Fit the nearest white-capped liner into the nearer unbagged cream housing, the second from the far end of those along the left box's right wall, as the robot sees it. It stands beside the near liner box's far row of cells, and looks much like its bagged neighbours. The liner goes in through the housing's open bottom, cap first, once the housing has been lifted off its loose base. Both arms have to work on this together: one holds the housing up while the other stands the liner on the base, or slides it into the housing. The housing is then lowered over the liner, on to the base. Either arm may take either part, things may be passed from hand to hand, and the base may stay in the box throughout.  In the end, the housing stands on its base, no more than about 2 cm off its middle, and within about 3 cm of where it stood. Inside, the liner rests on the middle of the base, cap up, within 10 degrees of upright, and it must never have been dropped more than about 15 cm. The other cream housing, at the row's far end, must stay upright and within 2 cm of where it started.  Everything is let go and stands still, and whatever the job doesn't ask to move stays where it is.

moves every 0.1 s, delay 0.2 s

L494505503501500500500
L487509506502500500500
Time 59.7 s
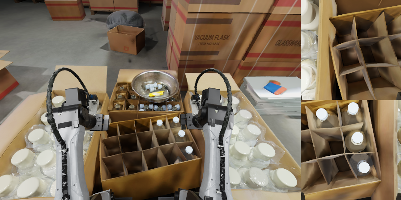C545 R550632341498587549600501503093 L442632335499587549600498505093

L476517512504501500500
L469519518507503500500
L461525525511505500500
L456527532514506500500
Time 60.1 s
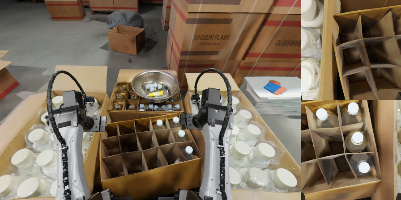C545 R550632341498587549600501503093 L436637336498588548600498508093

L452530537515507501500
L450530541516508502500
L450529543517509502500
L451528544518509503500
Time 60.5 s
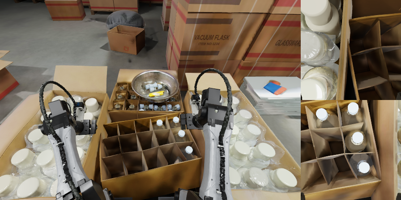C545 R550632341498587549600501503093 L420650341499585553599496509093

L453529547518508503500
L456531548517508503500
L463532553517507503500
L468533556517506503500
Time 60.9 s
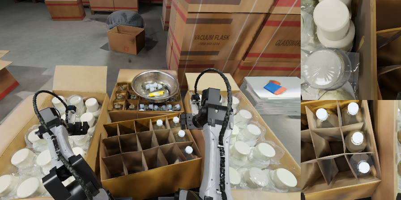C545 R550632341498587549600501503093 L404664352500579561600495506093

L482529555515505502500
L491524553514504502500
L499515546512503502500
L504510540510502501500
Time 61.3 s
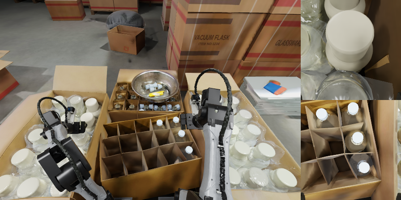C545 R550632341498587549600501503093 L393679365501573569600496503093

L503506530508502500500
L501504521506501499500
L500501514504500499500
L501497510504501499500
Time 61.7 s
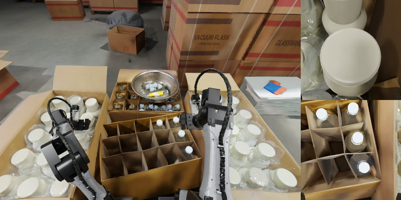C545 R550632341498587549600501503093 L393684375501568573600498501093

L502496509503501500500
L502497507503501499500
L503498507
L503498506
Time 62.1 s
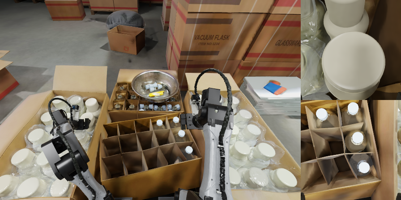C545 R550632341498587549600501503093 L392684377500567574600498502093

L503499505
L503499505
L503499505
L503499505
L503499505
L503499505
L503499505
L503499504
L502497504
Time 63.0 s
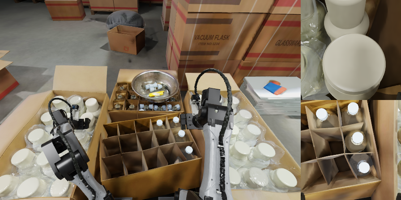C545 R550632341498587549600501503093 L392684377500566575600498502093

L501496503
L500496502
L499497502
L499497502
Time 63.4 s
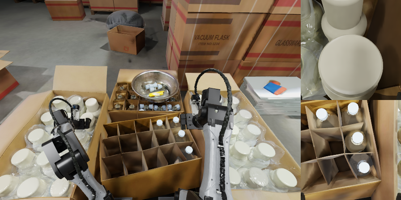C545 R550632341498587549600501503093 L393685378501566575600497501093

L499497502
L499497502
L499497502
L499497501
L499497501
L500498501
L500498500
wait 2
L500504504
L500509507502500501500
L500517513503500500500
L501522516504500500500
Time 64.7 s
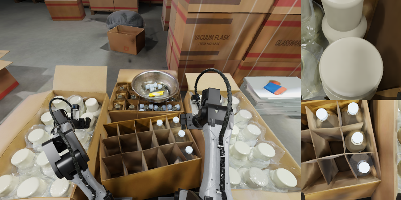C545 R550632341498587549600501503093 L393685379501565576600497501093

L501525519504500500500
L502524521505500500500
L502518520505500500500
L500512519505499500500
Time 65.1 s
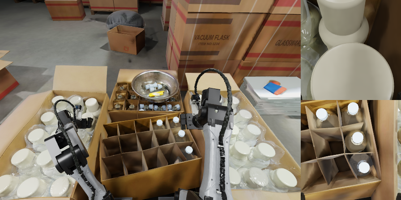C545 R550632341498587549600501503093 L393691384502563578600497500093

L499504515504499501500
L497499513504499501500
L497497509503499501500
L497498505
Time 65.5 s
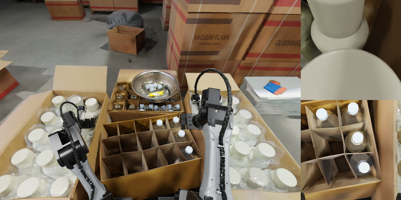C545 R550632341498587549600501503093 L394697389503560580600496499093

L498500502
hold
hold
L498501500
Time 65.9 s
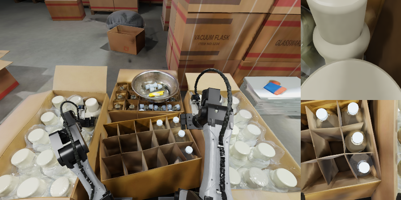C545 R550632341498587549600501503093 L393696391502559581600497500093

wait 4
L499500500500499501460
L499501500500499501460
L499501500500499501460
L499501500500499501460
L499501500500500501460
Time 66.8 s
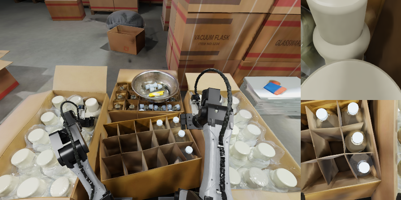C545 R550632341498587549600501503093 L393696391502559581600497500085

L498492502502500502490
L497483504504500503490
L496466506506500504490
L495450507508501505490
L495429506508501505490
L495409504508501505490
L496387502509501506490
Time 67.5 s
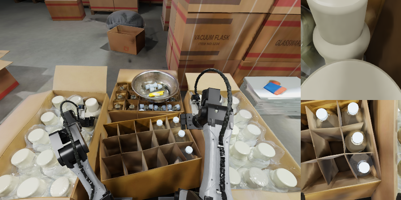C545 R550632341498587549600501503093 L393695391502560580600496500085

L497373500510501506490
L499372496509501505490
L502381492507501504490
L504390488505502503490
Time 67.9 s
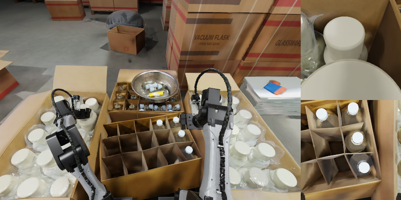C545 R550632341498587549600501503093 L392672394502557582600498500085

L506391487504502503490
L506392479507503503490
L505400472508503502490
L501417461510504501490
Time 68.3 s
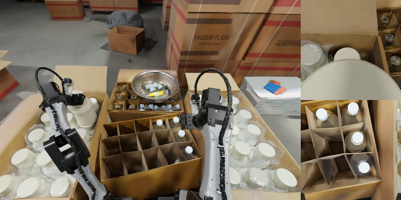C545 R550632341498587549600501503093 L392641394501555584600499500085

L498425452513504501490
L501430445515505500490
L509421439518505501490
L519405436523506504490
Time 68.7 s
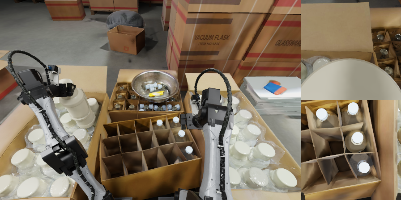C545 R550632341498587549600501503093 L390619387500548588600500499085

L526397436525507506490
R498499500502498501500 L546405445522508507490
R495498500503496502500 L562417456517508507490
R490495500506493504500 L581436470511507507490
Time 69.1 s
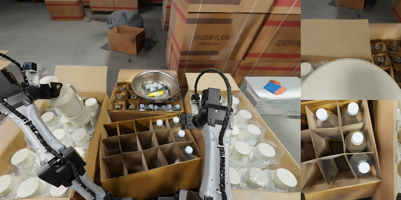C545 R550632341498587549600501503093 L388600368499535594600499501085

R486492499509489506500 L595448480507508507490
R481489499512486508500 L598462485503507507490
R478487500515483509500 L589475486500505506490
R474486501516480510500 L577489483497505505490
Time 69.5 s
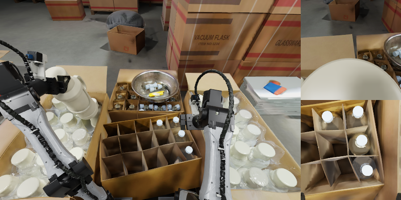C545 R548631341492585552600504508093 L411585363506528596600504493085

R473485502517479510500 L569496481496506505490
R471485503518478511500 L559502476495509505490
R471484502518477511500 L552504473495513505490
R471483502518477511500 L545507471496517505490
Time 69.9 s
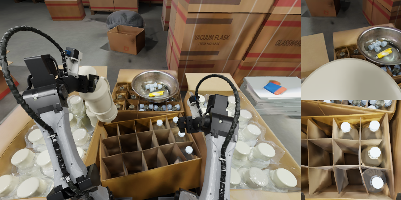C545 R543628340479577560597510521093 L436585364517535592598504481085

R470481501519477511500 L543509472496520506490
R470482500519477511500 L546508472498523505490
R470481499519478511500 L551508472498526504490
R470480499520478511500 L553510472497527503490
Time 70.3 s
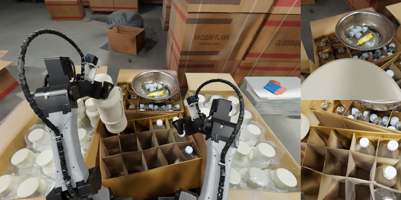C545 R536625340457563565589516543093 L453592359531548582593502464085

R470480498520478511500 L553513472496528502490
R471480498519478512500 L548514472497526502490
R472479497519478512500 L543515473497523501490
R471479497519478512500 L533512475499519500490
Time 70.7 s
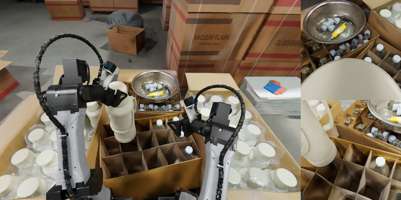C545 R528621339439548564577517561093 L469598354549555568581500441085

R470480496519478512500 L527506474501516500490
R469479496520478512500 L519497476504512499490
R467478495520478512500 L514492476505510499490
R466477496519478512500 L510488479506507498490
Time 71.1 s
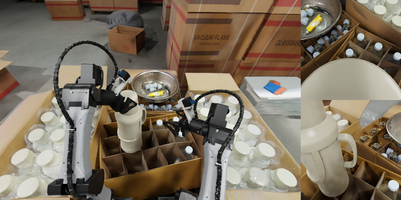C545 R522618339424531558564515576093 L479607351558562553570494429085

R466477497518478512500 L507487482506506497490
R464478500516480511500 L506487484506505497490
R464480502514482510500 L505486486506505497490
R465481503511486508500 L505485486506504497490
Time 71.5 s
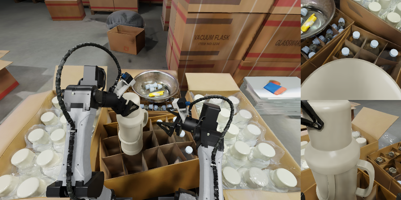C545 R512615339411513545546508589093 L481608349560562551568495427085

R468482505508489506500 L505485486506504497490
R476486506505493504500 L505485486506504497490
R483493508502497503500 L505485486506504497490
R492497507 L505485486506504497490
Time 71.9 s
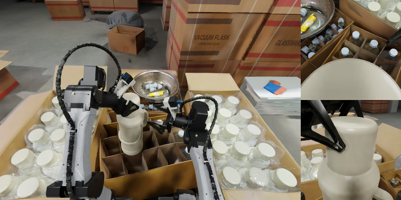C545 R500612339405502530530502595093 L481608349560562550567495426085

R496499505 L505485486506504497490
R499502505 L505485486506504497490
R499503504 L504487488505504497490
R499504504 L503491493504503498490
